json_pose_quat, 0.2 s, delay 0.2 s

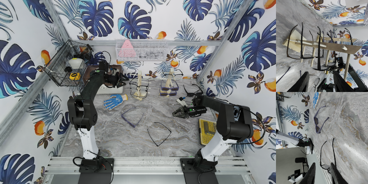R 285 -196 120, -1 91 -41, 16 -40 -90, 29. L 495 145 233, 31 -80 -51, 8 -51 86, 47. Camera -53 61 794, 62 0 -78, 0 -100 0
{"right": {"position": [0.285, -0.196, 0.120], "rotation": [0.543, -0.836, -0.072, -0.040], "gripper": 0.029}, "left": {"position": [0.495, 0.145, 0.233], "rotation": [0.481, 0.862, 0.113, 0.115], "gripper": 0.047}}

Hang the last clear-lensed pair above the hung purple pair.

{"right": {"position": [0.245, -0.175, 0.111], "rotation": [0.553, -0.824, -0.121, -0.029], "gripper": 0.028}}
